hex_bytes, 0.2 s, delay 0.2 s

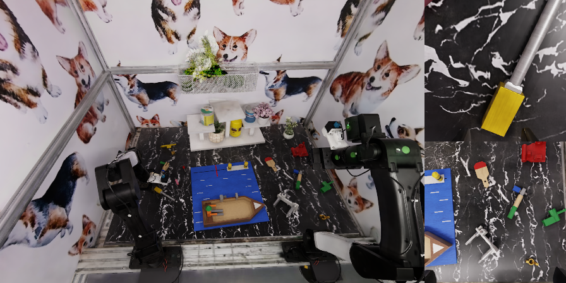R 373 518 370, -2 85 52, 100 0 3, 90. L -307 833 439, 24 97 -2, -10 0 -100, 42. Camera 863, -1 75 66, 100 2 0

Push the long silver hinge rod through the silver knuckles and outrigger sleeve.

8008008008008008000017F780180380080080088D
